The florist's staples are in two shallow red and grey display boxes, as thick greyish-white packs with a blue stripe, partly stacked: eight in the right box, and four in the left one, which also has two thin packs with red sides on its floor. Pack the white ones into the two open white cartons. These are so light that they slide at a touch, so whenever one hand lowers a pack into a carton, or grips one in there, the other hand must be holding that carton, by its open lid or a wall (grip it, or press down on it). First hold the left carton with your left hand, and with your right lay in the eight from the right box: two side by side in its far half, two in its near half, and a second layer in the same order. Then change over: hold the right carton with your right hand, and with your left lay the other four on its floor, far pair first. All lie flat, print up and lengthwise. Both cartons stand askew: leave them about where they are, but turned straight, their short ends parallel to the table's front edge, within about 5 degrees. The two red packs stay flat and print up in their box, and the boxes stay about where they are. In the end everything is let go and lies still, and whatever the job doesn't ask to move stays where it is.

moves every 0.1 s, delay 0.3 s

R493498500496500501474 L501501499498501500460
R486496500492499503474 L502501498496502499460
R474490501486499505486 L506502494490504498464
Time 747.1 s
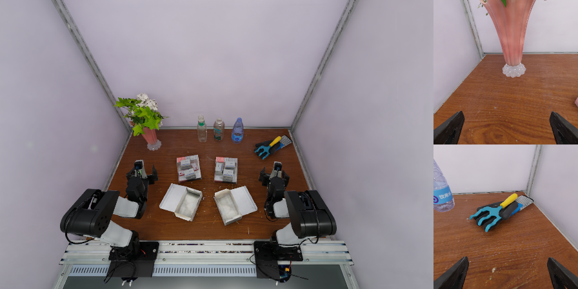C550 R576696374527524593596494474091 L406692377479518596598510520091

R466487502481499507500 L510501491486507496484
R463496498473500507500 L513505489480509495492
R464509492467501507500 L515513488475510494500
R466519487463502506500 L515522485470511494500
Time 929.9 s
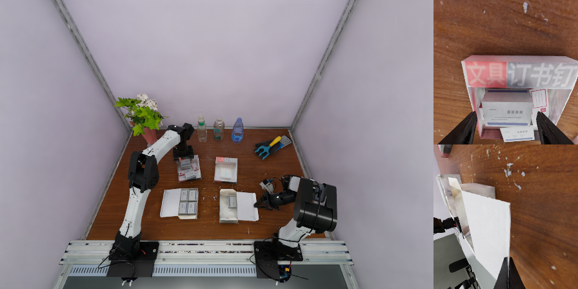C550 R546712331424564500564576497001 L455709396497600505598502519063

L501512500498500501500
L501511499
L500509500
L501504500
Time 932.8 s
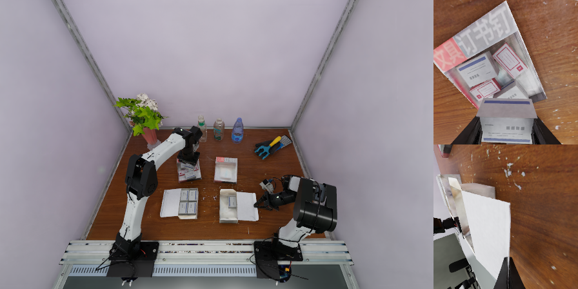C550 R546712331424564500564576497001 L467701384498600508594505466047

L530484479508521497490
L524485482507518497490
L528485480506519497490
L529484479506520497490
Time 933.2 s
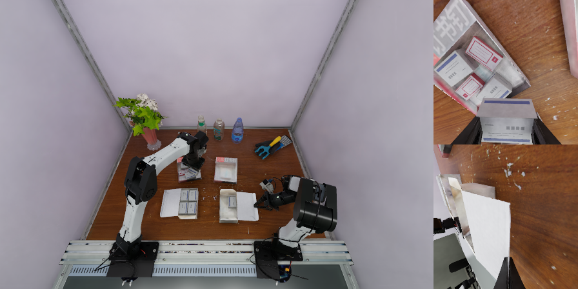C550 R546712331424564500564576497001 L472701377498600509587506451047

L524485483506517497490
L525485479506519497490
L529485476506521497490
L523485482506517497490
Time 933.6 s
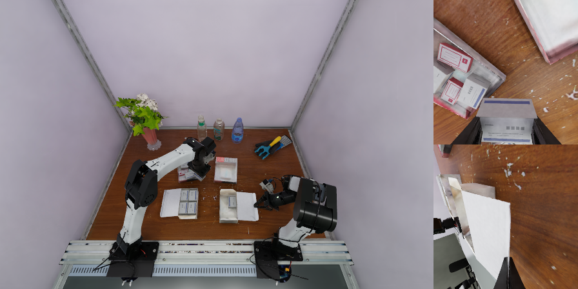C550 R546712331424564500564576497001 L481702369500599511574508433047

L527485479505519497490
L528486477505520497490
L523486481505517497490
L526486478505519497490
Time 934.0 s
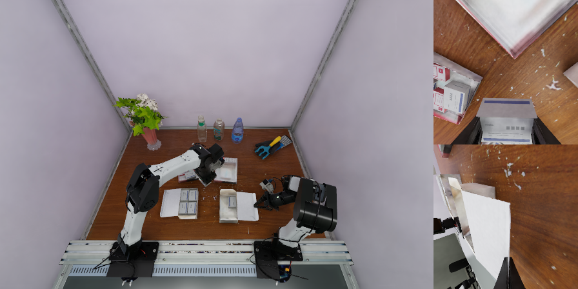C550 R546712331424564500564576497001 L489702361501599513560509420047

L529487475505521497490
L524486480504517497490
L527487477504519496490
L527487479504519496490
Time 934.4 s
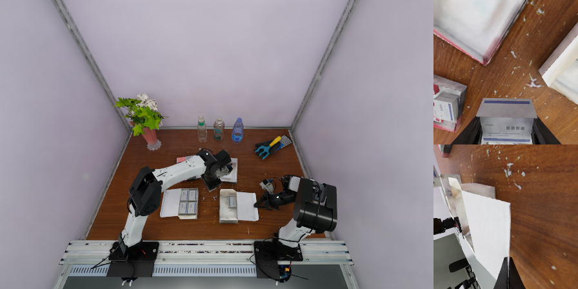C550 R546712331424564500564576497001 L496702354503599514544511411047

L525488482504517496490
L525488484504518496490
L524490486504518496490
L523491489504517496490
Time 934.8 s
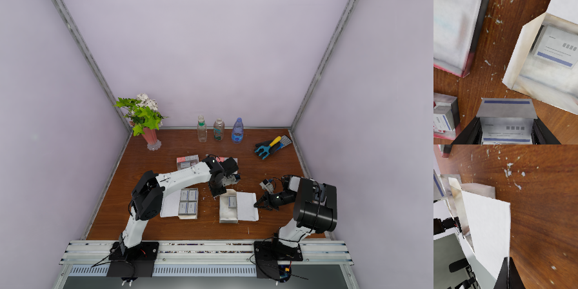C550 R546712331424564500564576497001 L502702346504599514526513404047

L518492494503512497490
L516495495502510497490
L514498496502508497490
L512502495501508498490
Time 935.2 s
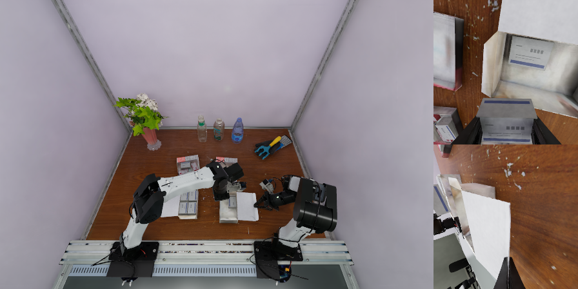C550 R546712331424564500564576497001 L507701341507599515510514402047

L512504494501507498490
L512504494501507498490
L512504494501507497490
L511504494501507497490
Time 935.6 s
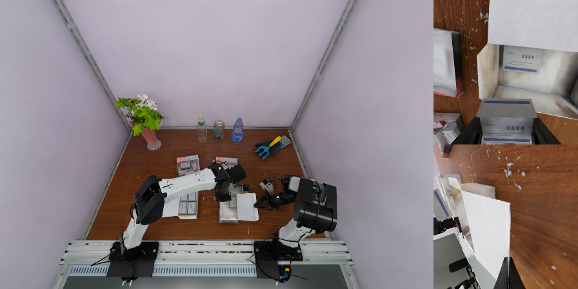C550 R546712331424564500564576497001 L509701340508598516504515401047

L509503496500505498490
L506503496500503498490
L505502497
L505501498
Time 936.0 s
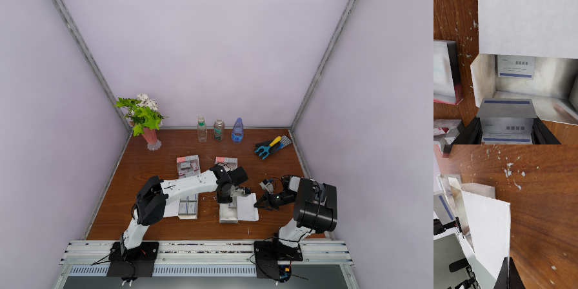C550 R546712331424564500564576497001 L511702339509598516498516401047

L505501497
L504501497
L503501497
L502500498
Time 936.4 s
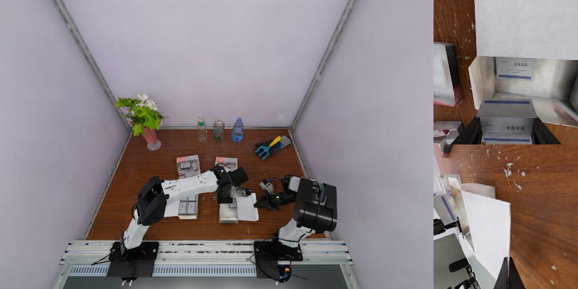C550 R546712331424564500564576497001 L512703339510598516498516401047

L502498499
L501497500
L501498499
L500498499
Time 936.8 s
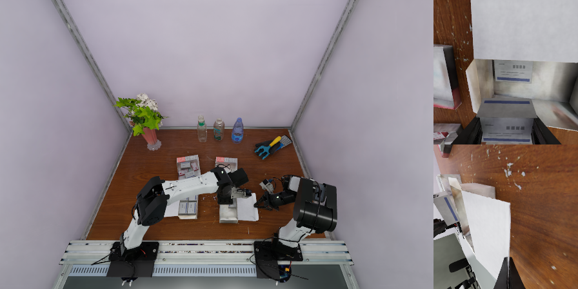C550 R546712331424564500564576497001 L512703339510598516497517401047

L500498499
L500498499
L500497500
L500497500
L500497500
L500501500500500500507
L500505501500499501500
L500511501499499502500
L500518501499499504500
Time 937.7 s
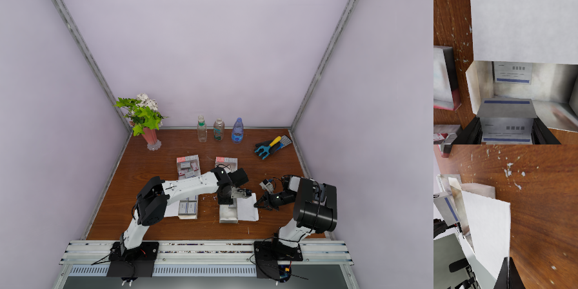C550 R546712331424564500564576497001 L512704338511598516497516401047

L497523501498499506500
L494527501498498508500
L495528501498498508500
L496527502499498507500
L498527502499498506500
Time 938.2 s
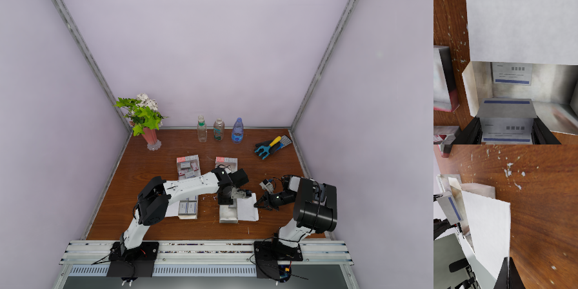C550 R546712331424564500564576497001 L512707338508599515497515401048

L500527502499498504500
L500525502499498504500
L501523502499498503500
L499519502499498503514
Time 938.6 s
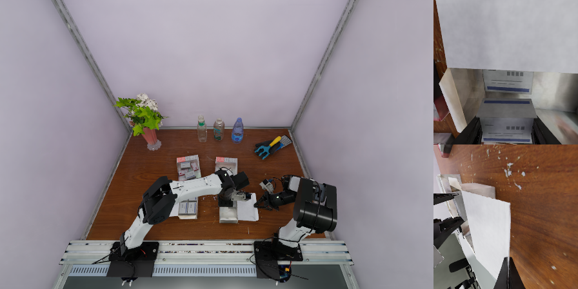C550 R546712331424564500564576497001 L512712338504599513496513401048

L499515502499498503512
L498513502500498503507
L498512502500498503500
L498512502500498503500
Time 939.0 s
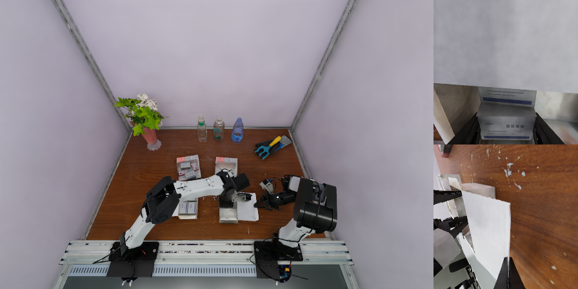C550 R546712331424564500564576497001 L512715338504599513496513401056

L498512501500498503500
L498504502501499502500
L499493503502499500500
L500479502503500497500
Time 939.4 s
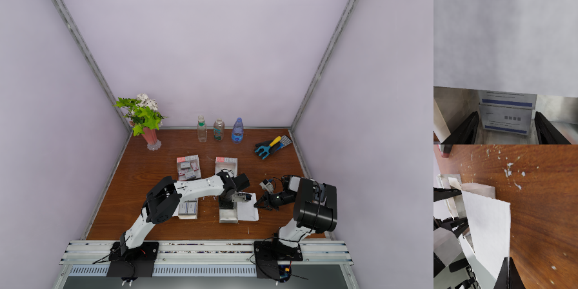C550 R546712331424564500564576497001 L512716338503599512497512401059

L501469502503500495500
L501458502504501493500
L501447501505501491500
L500445501504494492500
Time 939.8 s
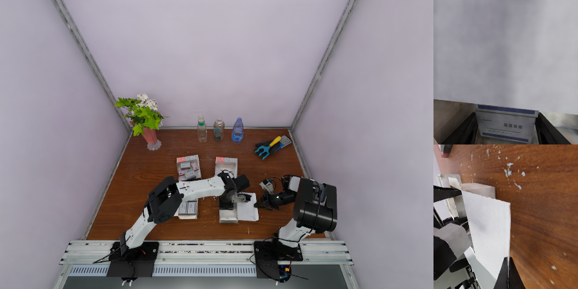C550 R546712331424564500564576497001 L512718338501599512497512401059

L498449501503486493500
L492456504502479495505
L486460507501474495505
L482465509501472495500
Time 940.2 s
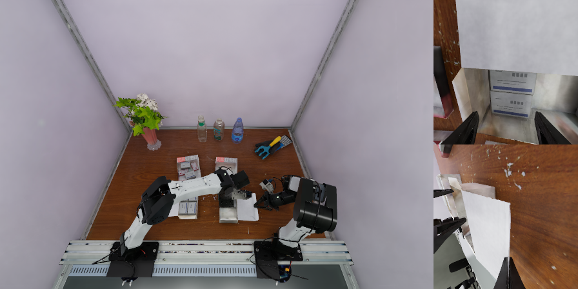C550 R546712331424564500564576497001 L513708339507599515501515401059

L482468511501471494500
L478474517502469494500
L474480521502469494500
L469484523502469494500
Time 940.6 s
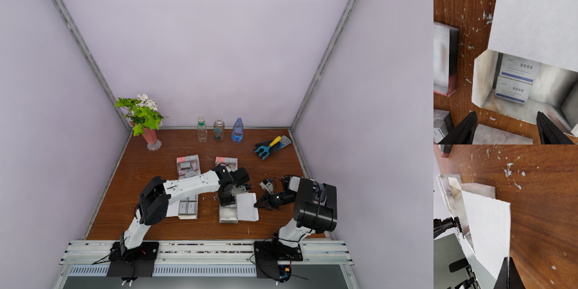C550 R546712331424564500564576497001 L511702339506598516522515404063

L466487523502469494500
L468488525502470494500
L470488526503470493500
L471488526503470493500
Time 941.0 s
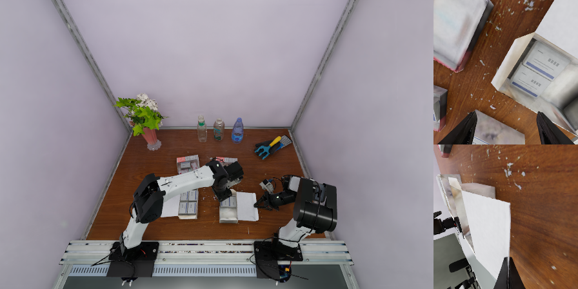C550 R546712331424564500564576497001 L502700345503598517553513416063

L470488525503470493500
L471488525504471493500
L470488524504471493500
L470489524504471494500
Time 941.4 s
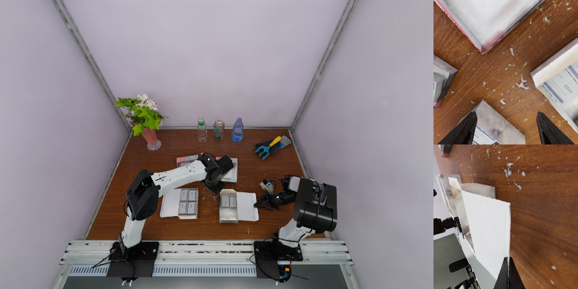C550 R546712331424564500564576497001 L494701352501598517573511433063

L470489525504470494500
L470489525504470494500
L468489524503471494500
L468489523503471494500
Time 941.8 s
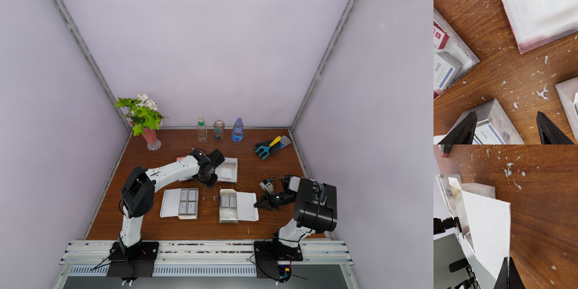C550 R546712331424564500564576497001 L485702360500598518591508460063

L468488523503471495500
L472489520503471495500
L475490517503471495500
L477496517503473495500
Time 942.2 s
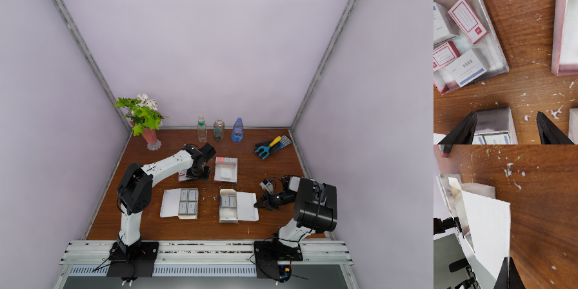C550 R546712331424564500564576497001 L476703367498598518599505485063

L478500516502476495500
L482502513502481497500
L485507508501486498500
L490511505501490499500
